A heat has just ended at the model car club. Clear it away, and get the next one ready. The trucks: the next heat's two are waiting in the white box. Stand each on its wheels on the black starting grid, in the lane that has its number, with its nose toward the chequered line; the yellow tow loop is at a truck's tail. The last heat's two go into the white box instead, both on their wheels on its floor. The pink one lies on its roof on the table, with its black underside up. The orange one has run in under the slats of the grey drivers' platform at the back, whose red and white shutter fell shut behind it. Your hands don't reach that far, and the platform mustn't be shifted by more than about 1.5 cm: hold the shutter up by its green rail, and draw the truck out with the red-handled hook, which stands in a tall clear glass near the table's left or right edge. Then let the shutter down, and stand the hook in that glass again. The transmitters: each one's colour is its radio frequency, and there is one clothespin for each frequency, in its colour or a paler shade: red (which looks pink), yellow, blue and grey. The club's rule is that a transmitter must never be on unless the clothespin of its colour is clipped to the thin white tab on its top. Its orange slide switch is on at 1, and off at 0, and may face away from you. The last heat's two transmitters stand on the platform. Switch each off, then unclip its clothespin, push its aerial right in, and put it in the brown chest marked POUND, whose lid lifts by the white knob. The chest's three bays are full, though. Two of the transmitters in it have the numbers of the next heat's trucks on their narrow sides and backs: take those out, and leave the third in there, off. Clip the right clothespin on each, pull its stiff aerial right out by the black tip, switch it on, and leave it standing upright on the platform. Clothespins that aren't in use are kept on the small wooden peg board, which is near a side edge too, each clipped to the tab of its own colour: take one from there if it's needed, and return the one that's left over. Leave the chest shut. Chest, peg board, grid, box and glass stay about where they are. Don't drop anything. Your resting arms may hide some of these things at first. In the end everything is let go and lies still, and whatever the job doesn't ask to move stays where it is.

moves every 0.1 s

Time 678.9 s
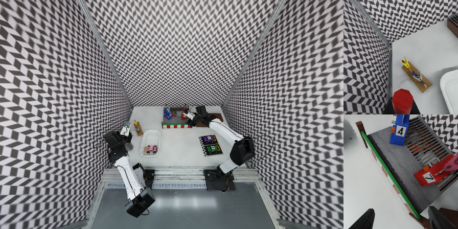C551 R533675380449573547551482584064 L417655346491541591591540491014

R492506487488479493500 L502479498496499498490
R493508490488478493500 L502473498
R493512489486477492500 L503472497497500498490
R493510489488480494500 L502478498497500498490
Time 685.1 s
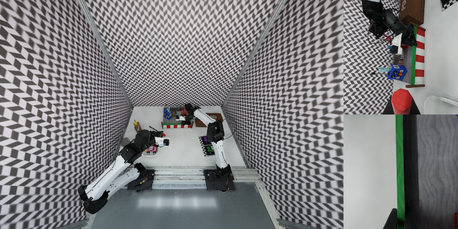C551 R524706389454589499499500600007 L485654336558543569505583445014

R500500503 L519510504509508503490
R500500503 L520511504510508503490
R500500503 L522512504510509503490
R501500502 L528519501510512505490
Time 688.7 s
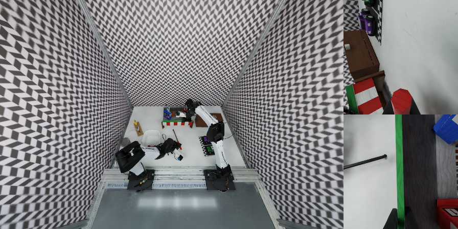C551 R524692389454589500499500600007 L519710336572555543452584473014

R500496502 L500498502
R500497502 L500499502
R500500502
R500501502
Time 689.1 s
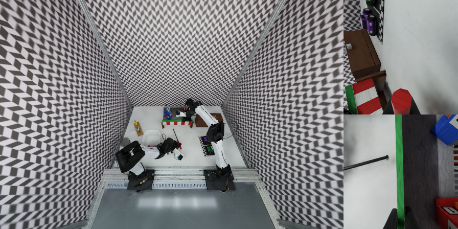C551 R524691389454589500499500600007 L519709337573554542453584474014

R500502502
R500502502
R500502502
R500501502
hold
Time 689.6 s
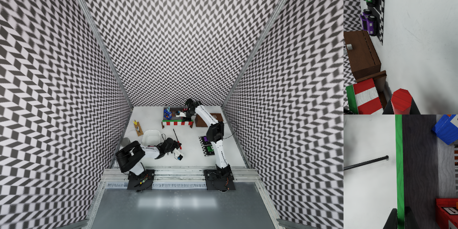C551 R524692389454589500499500600007 L519709337573554542453584474014

hold
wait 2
L501500506
L502500511500498500490
L504499521500497499490
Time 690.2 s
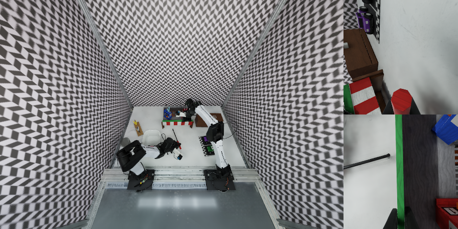C551 R524692389454589499499500600007 L518711338571556542452583472014

L509495528501497498490
L512489534502496496490
L513489534503497496490
L512490532503497497490
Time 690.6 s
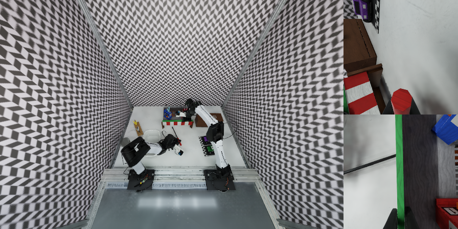C551 R524692389454589499499500600007 L519712347569555546454583470014

L512490533502497497490
L512490533502497497490
L511491533502497497490
L510493532502497498490
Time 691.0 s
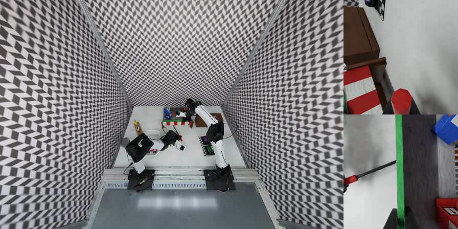C551 R524692389454589499499500600007 L521711357568554550456584469014

L510494531502497498490
L509493530503498499490
L507494529504499500490
L506494528505500501490
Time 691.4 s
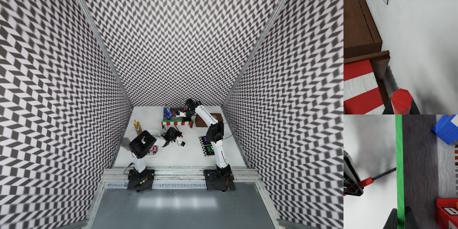C551 R524692389454589499499500600007 L522711366567552553458585469014

L505496527506500502490
L505496525506501502490
L505496523505501502490
L505494517504501501490
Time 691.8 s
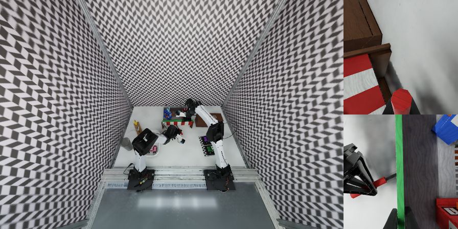C551 R524692389454589499499500600007 L522712374565551556456586473014

L505493516
L505495514
L504496514
L503498510
